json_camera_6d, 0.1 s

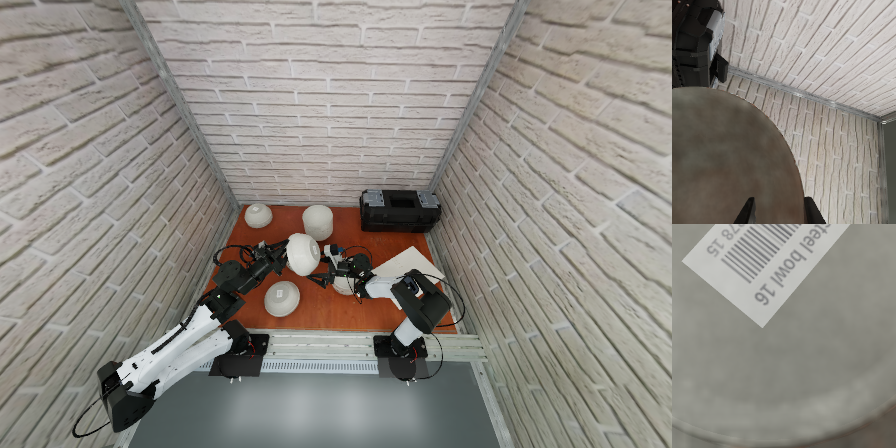R -91 159 720, -99 -12 -5, 3 -60 80, 93. L -162 71 645, 66 -63 41, -34 -74 -59, 24. Camera 877, 1 -64 -77
{"right": {"position": [-0.091, 0.159, 0.720], "rotation": [0.122, -0.794, -0.596, 0.035, -0.597, 0.802], "gripper": 0.093}, "left": {"position": [-0.162, 0.071, 0.645], "rotation": [-0.673, -0.247, 0.697, -0.335, -0.738, -0.586], "gripper": 0.024}}

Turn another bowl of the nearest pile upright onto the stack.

{"right": {"position": [-0.083, 0.133, 0.689], "rotation": [0.174, -0.769, -0.616, 0.020, -0.622, 0.783], "gripper": 0.093}, "left": {"position": [-0.153, 0.091, 0.669], "rotation": [-0.677, -0.213, 0.704, -0.328, -0.769, -0.548], "gripper": 0.024}}
